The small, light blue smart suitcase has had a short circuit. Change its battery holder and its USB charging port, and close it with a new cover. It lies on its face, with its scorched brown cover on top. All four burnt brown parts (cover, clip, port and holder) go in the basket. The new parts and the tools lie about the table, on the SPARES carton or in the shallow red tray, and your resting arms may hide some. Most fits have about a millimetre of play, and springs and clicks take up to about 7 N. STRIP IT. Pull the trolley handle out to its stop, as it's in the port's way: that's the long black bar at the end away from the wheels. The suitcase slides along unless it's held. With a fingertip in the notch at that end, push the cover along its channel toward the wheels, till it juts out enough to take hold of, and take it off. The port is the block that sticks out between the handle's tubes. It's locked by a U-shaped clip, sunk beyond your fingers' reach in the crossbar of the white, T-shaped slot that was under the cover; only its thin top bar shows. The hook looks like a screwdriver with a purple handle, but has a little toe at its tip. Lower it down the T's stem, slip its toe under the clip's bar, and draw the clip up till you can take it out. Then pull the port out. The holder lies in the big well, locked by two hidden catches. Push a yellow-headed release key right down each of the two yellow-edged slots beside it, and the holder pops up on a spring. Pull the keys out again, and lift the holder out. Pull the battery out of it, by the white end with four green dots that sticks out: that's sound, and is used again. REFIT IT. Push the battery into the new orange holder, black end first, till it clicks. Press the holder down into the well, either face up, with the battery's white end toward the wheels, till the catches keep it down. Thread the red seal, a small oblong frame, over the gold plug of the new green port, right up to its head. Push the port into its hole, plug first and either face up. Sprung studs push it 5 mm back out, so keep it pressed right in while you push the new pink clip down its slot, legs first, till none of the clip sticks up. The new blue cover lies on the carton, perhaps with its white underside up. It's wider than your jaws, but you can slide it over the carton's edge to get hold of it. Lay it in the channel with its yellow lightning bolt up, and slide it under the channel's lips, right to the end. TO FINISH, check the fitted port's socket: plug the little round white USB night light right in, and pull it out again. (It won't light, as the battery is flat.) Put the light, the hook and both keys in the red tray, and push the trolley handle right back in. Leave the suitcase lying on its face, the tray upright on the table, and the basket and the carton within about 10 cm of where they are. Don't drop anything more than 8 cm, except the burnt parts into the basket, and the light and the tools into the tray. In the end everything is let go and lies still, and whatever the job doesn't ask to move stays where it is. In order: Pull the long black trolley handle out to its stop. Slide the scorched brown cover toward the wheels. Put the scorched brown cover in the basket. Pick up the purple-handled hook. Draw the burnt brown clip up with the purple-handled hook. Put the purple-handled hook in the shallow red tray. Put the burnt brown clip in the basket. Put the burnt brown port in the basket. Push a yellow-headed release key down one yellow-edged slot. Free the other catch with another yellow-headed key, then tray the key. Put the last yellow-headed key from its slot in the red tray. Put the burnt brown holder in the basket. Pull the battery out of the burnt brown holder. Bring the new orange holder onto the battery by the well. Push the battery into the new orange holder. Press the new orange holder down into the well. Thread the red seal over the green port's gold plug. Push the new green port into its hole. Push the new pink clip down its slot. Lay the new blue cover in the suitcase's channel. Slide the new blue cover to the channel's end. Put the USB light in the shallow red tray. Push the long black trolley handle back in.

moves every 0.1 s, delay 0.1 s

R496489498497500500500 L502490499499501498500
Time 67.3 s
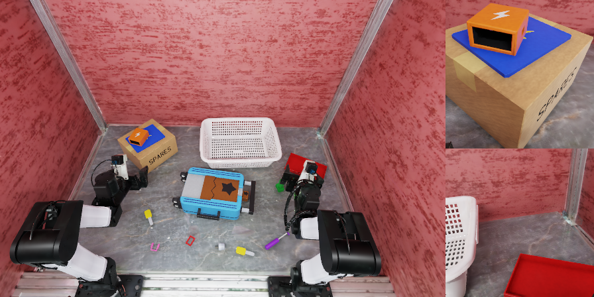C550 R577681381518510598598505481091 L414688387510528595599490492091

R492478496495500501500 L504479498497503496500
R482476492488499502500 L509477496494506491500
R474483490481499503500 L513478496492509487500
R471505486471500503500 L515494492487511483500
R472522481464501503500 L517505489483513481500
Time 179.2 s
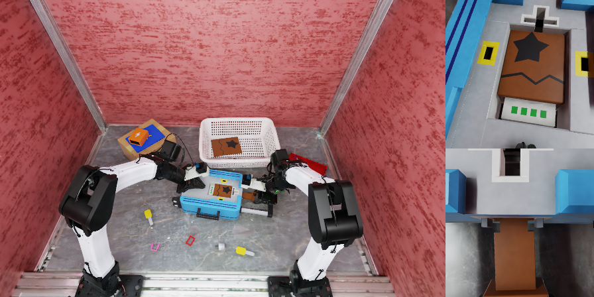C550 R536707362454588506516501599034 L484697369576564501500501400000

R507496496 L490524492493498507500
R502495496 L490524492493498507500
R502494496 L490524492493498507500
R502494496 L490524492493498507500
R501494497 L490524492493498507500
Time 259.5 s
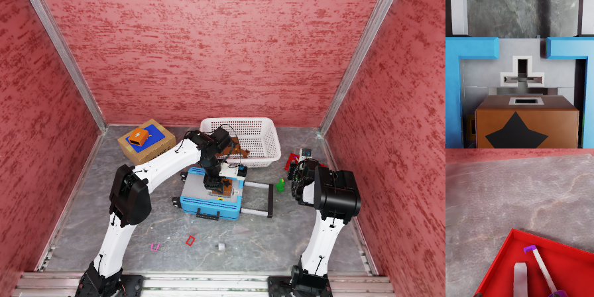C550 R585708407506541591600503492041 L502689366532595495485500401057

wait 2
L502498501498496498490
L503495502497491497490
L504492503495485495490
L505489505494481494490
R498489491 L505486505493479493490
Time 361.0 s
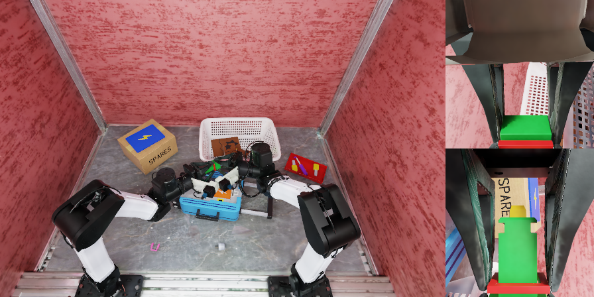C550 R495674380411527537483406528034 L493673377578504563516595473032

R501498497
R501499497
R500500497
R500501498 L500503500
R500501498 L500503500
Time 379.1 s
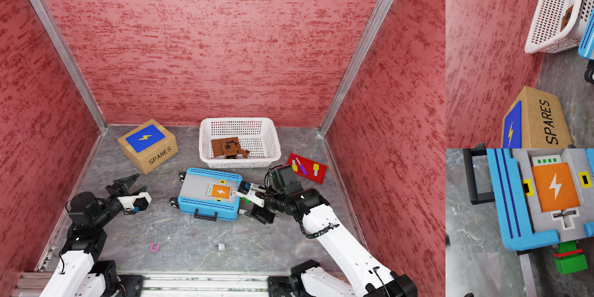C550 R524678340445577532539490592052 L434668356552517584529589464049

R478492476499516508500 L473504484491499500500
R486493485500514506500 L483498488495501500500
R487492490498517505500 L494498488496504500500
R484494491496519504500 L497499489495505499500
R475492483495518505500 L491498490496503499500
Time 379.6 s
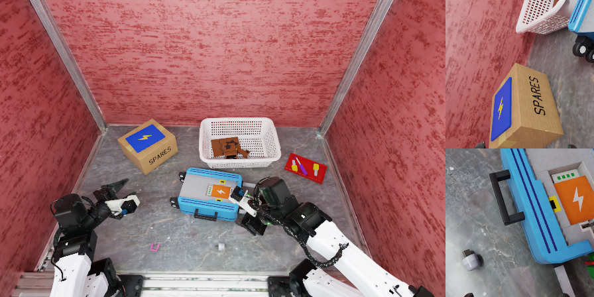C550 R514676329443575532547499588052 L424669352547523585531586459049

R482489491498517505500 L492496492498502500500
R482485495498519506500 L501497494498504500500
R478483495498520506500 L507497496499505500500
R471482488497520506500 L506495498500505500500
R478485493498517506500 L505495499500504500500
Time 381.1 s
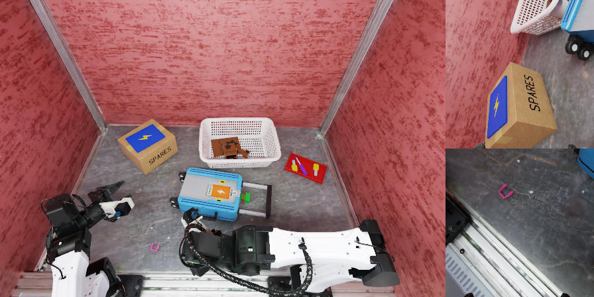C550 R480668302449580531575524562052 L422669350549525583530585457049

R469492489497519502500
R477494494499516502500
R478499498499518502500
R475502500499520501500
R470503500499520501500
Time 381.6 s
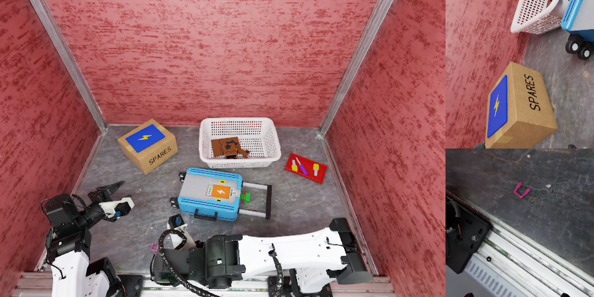C550 R468667295454583532584529546052 L422669350549525584530585457049

R469512505499521501500
R473518513499523500500
R477519517500522500500
R481523525501520498500
R486525532502519497500
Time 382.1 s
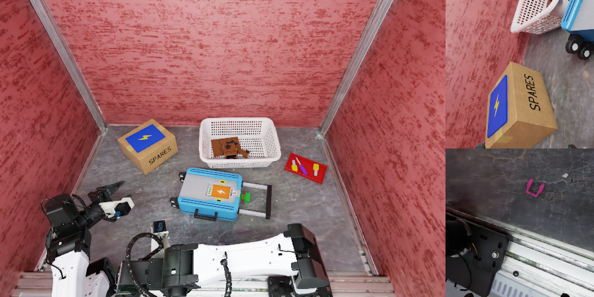C550 R454676294463586534592530524052 L422669350549525584530585457049

R488528538503519495500
R493519529504514496500
R495521528504512494500
R496521530503512492500
R494527535503513489500
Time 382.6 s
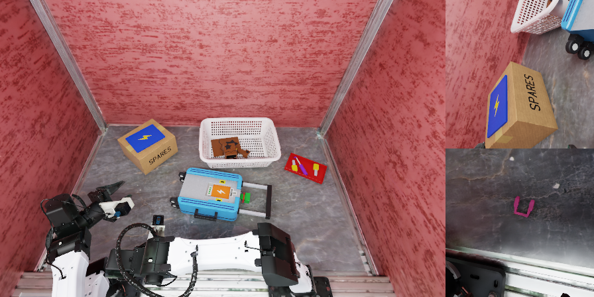C550 R448686303474589537596525507052 L422669350549525584530585457049

R499524530503511490500
R504527529502510488500
R504524526501509488500
R500523526501509489500
R504521521502507490500
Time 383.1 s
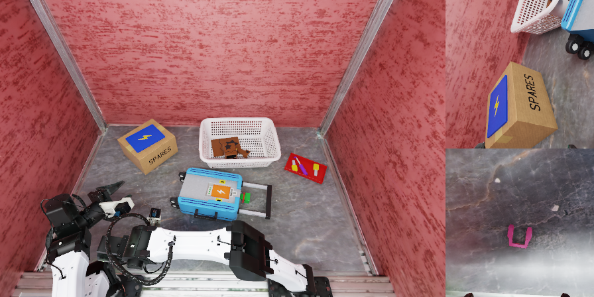C550 R443696313487592537598517494052 L422669350549525584530585457049

R510519519502507489500
R509514516502506490500
R506512515502505491500
R508513515502505491500
R512511512503503491500
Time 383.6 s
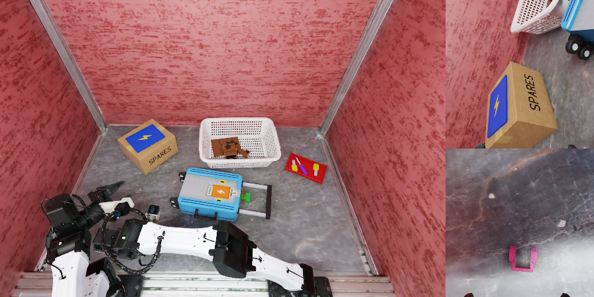C550 R441701318495593535599510487052 L422669350549525584530585457049

R512507509503502492500
R512504507503501494500
R509503506504501495500
R509503507504501495500
R509503507504501495500
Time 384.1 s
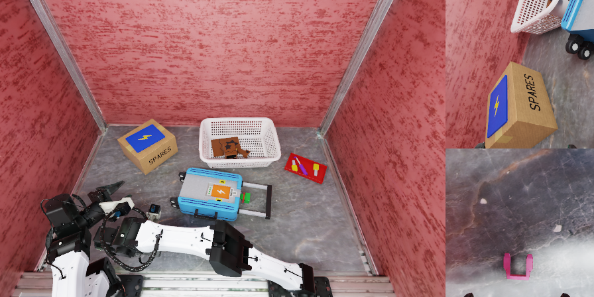C550 R443702318498594535599507485052 L422669350549525584530585457049

R508503507504500496500
R506502507504500497500
R505502506503500497500
R503500504
R501500502
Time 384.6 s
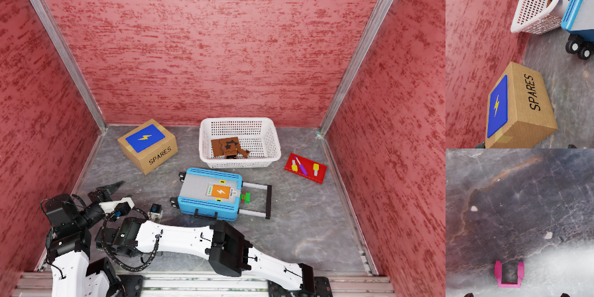C550 R445703320502593537599504485052 L422669350549525584530585457049

hold
hold
R498498499
R498498499
hold
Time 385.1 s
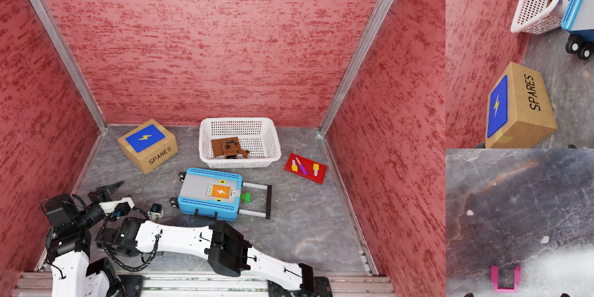C550 R445703320503593538599503485052 L422668350549525584530585457049

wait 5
R498506499497500501500 L494491511
R496511498494500501500 L488483522
R496513498494500501500 L486481524
R494517498492500501500 L486478524
R492517498491500502500 L488479521
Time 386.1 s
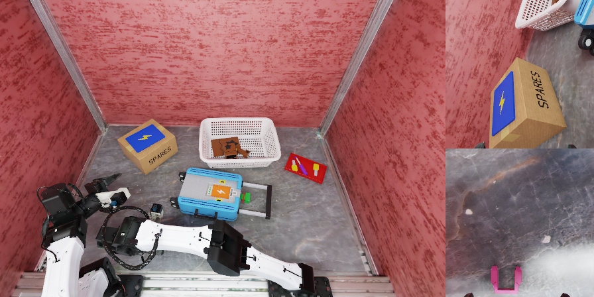C550 R445705320503594535599502484052 L418665357548527583533583454049

R491516497491500502500 L489478520502501501500
R492512497493500502500 L493483515502501501500
R492513496492500502500 L498492506
R492515495490500502500 L501497501
R493515495490500502500 L502499499
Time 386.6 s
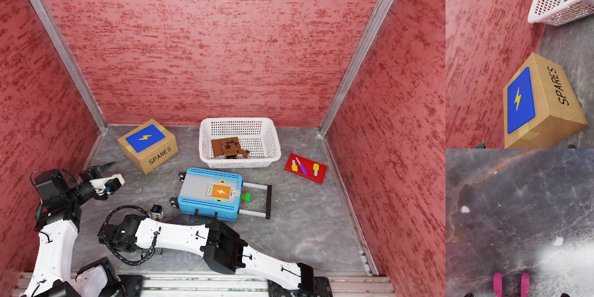C550 R442710320502596528599502484052 L414659363548526584532583456049

R496515496491500501500 L502499499
R497513495492500501500 L502499499
R496512495492500502500 L502499499
R495510495493500502500 L502499499
R495510497495500502500 L502498499
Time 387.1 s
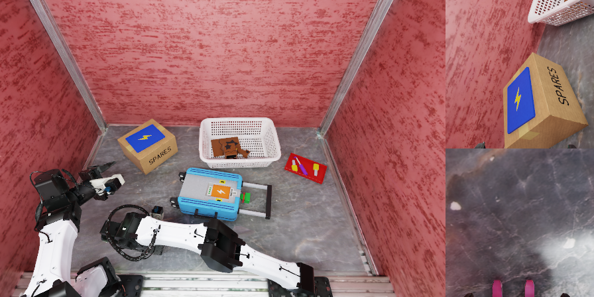C550 R442714320503598521599501483052 L414659363548526584532584456049

R496512497496500502500 L502499499
R496511497497500502500
R497509497497500502500
R497506497497500501500
R497504498497500501500
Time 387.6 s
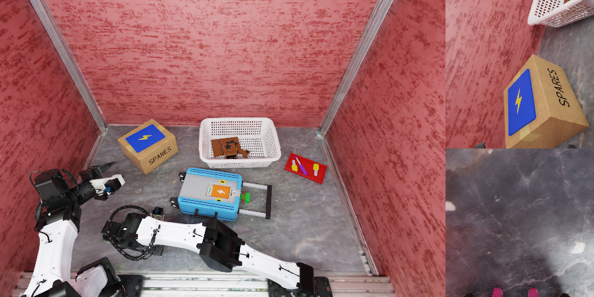C550 R442717320502598519599501483052 L415659363548526584532584456049

R497503498
R499503497
R500503498
R500502499
hold
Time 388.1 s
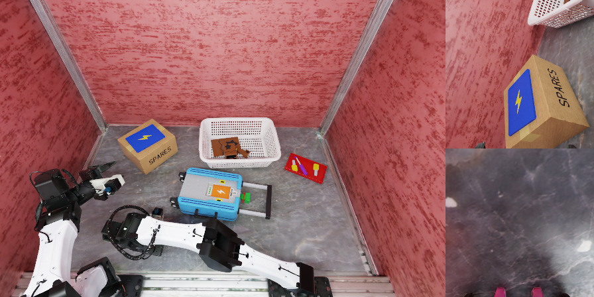C550 R441717319502598517599501483052 L415659363548526584532584456049

hold
hold
R500503500
R500504500
R500504500
R500503500
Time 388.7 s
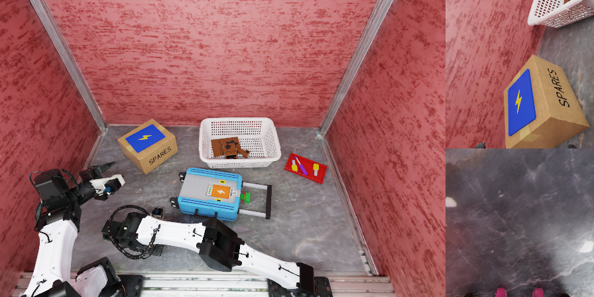C550 R441717319501599517599502483052 L415659363548526584532584456049

R501503500
R501503500
R500503500
R500503500
R501503500
R501503500
R501503500500500500482
R500503500500500500482
R499503500500500501490
R498502500
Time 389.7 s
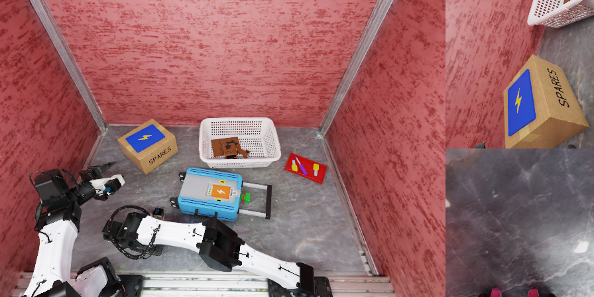C550 R442717319502599517599500483035 L415659363549526584532584456049

R498502500
R498502500
R498503500
R498503500
R499503500
R499503500
R499502500
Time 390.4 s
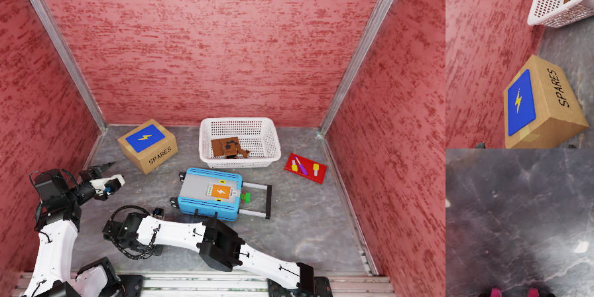C550 R442717319502599517599501483035 L415659363549526584532584456049

R499503500500500500493
R499503500500500500493
R498502500
R497502500
R497502500
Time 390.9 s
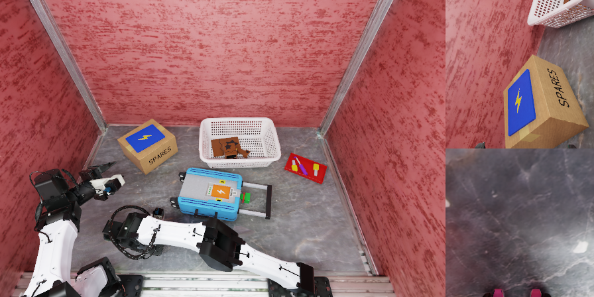C550 R442717319502599517599501483029 L415659363549526584532584456049

R497502500
R497502500500500501494
R497502500500500501494
R498502500500500501495
R499502500500500500505
R499502500
R499502500
R500502500
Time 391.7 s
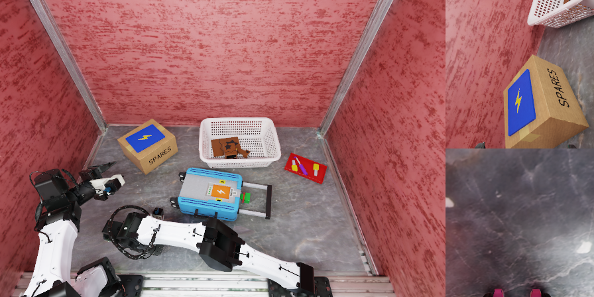C550 R441717319501599517599502483029 L415659363549526584532584456049

R502502499
R502502499
R502502499
R502502499
R502502500
R502502500
R505492501499501501500
R507481502499502503500
R516472508497506508500
R524462513494509513500
R523462513495508512500
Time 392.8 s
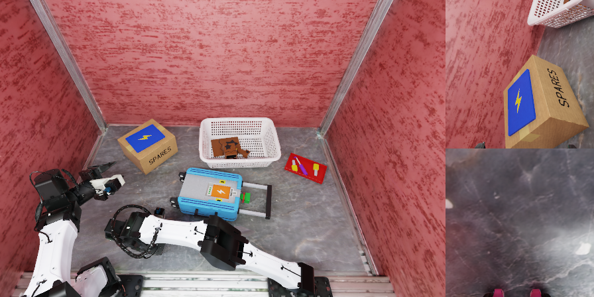C550 R446717320499599514598503481029 L415659363549526584532584456049

R516453517495510518500 L509501498498498496482
R509446515496510524500 L518503495495495492482
R517443514495511526500 L528506492492491486490
R517438515495512529500 L531510492489488482500
R507446514497509524500 L517510497490487485500
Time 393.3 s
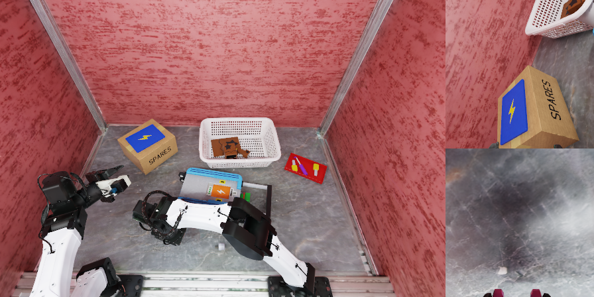C550 R458709326484599506592517466029 L425659359550525583540578452032

R508449515497509524500 L513510499489484484500
R512453514496509524500 L515510499488482483500
R513459507496507520500 L513511499490486486500
R516454512496509522500 L514511498489484485500
R515451516496510525500 L512512500488481484500
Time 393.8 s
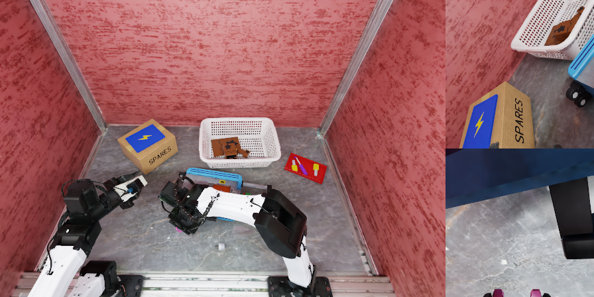C550 R465701333465594504582532452029 L435658356546525585557565450032

R515458510497507520500 L511514499489484487500
R517457513497508521500 L512514499488483485500
R518456514497509524500 L510513500487479484500
R516463508497506520500 L509511500490483487500
R519461513497508521500 L512512500490482486500
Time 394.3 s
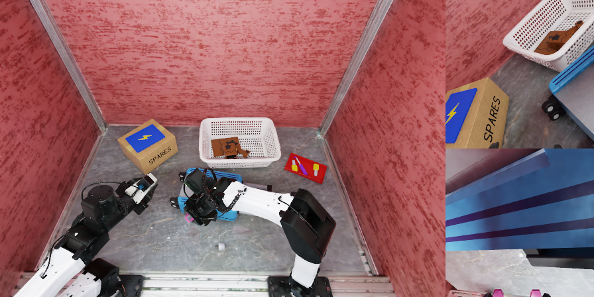C550 R476695339449586503567542439029 L449662352546530584571545445032

R519459515497508524500 L511509502489479484500
R515464508498506520500 L511506501492483487500
R519463511498507521500 L514501501493482485500
R519461513498507523500 L514496503493479482500
R526462514497508525500 L526494499492480479500
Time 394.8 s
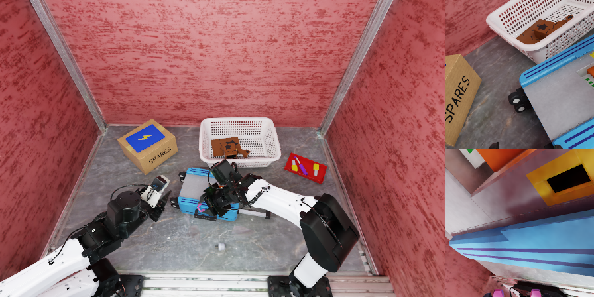C550 R485690345434575505550549428029 L456668350537538585584526452032

R530460517497509526500 L529494498491479477500
R521460513499506524500 L528498499490477477500
R514462508500504521500 L527500498490477476500
R505466501502500516500 L527499497490477476500
R500470497503499512500 L528500496490478476500
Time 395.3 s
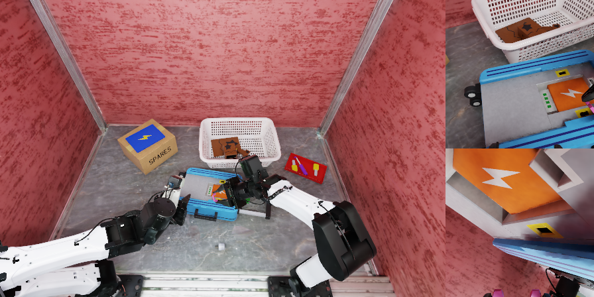C550 R496686353421560511528551418029 L473669346532544584594497465032

R496473494504498509500 L528502496489479477500
R497475495505498507500 L525503496490480480500
R498476495505498506500 L516503498493483484500
R499476495505498505500 L512504498494485488500
R499479496505498504500 L509504498495487490500
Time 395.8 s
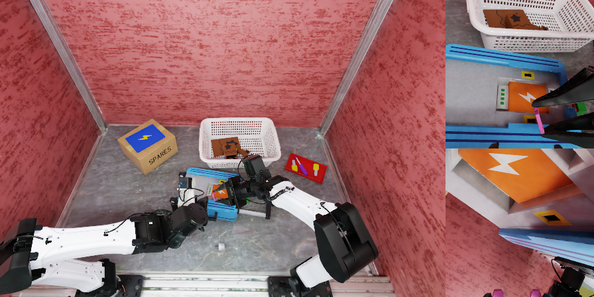C550 R496682352418556510526553419029 L485670343529548583594470484032

R499487497503499503500 L510504499496489492500
R499495498 L508504499497491494500
L505504500498492496500
L504503500499493497500
L504503501500494498500
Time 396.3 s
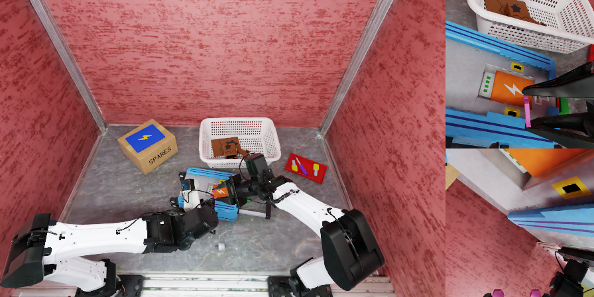C550 R495679351416554511525556421029 L490671342528551581591459495032

L504503501500494499500
L505503501500494499500
L503502501500495500500
L500502501501496501500
L497502502502497502500
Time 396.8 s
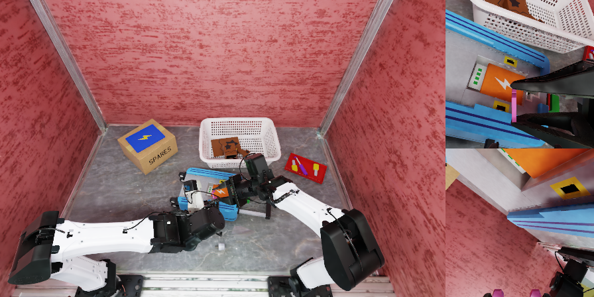C550 R495679351416554511525556421029 L493671341528552581589454499032

L497502502502497503500
L497502502502498504500
L497502502503498504500
L497502502502498503500
L498501502502499503500
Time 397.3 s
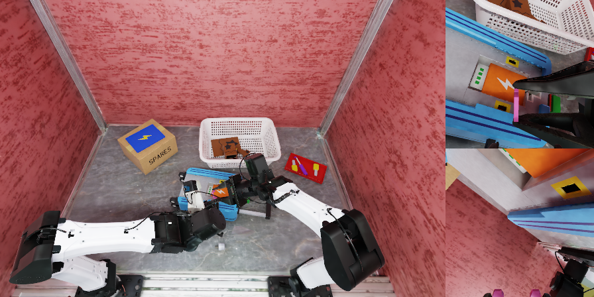C550 R495679351416553511525556421029 L493671341526552582589455500032

L498501502
hold
hold
hold
L500504507
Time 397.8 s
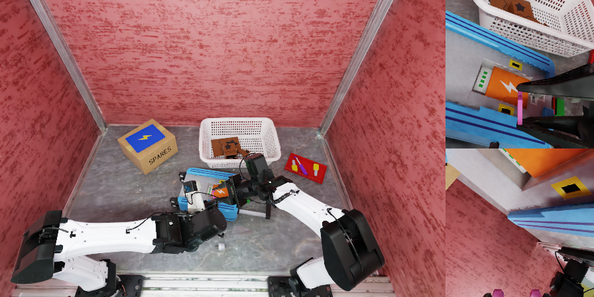C550 R495679351416553511525556421029 L492671342524551582590457500032

L501507513499500501500
L502508511
L503509512
L505508510498502498500
L506508510498503498500
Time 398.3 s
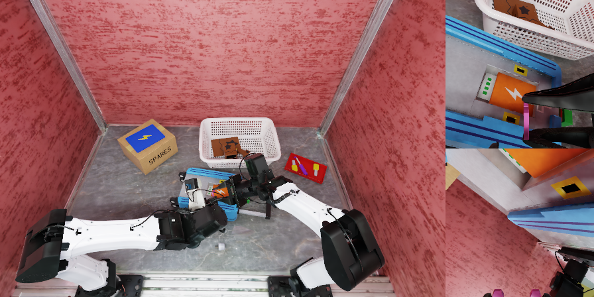C550 R495679351416553511525556421029 L492673345522551583591459501032

L506509510498503498500
L506510508498503498500
L506511507498502498500
L505512507498502499500
L504512506498502499500
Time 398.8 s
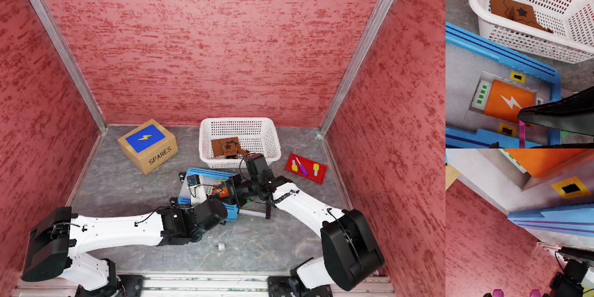C550 R495679351416553511525556421029 L493675349522551583591459501032

L503509504498502498500
L503507501498502498500
L502507500498502498500
L501507500498502499500
L501508500498502499500
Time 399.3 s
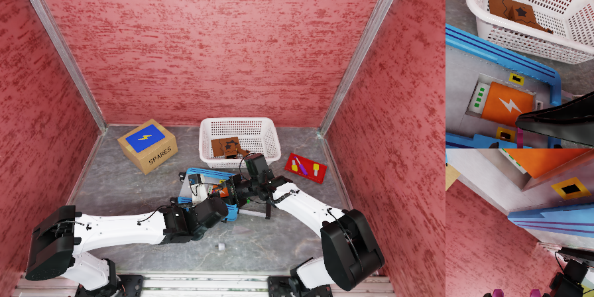C550 R495679351416554511525556421029 L494675350523551583591459500032

L501507499
L501504499
L501502499
hold
L501501499499500500469
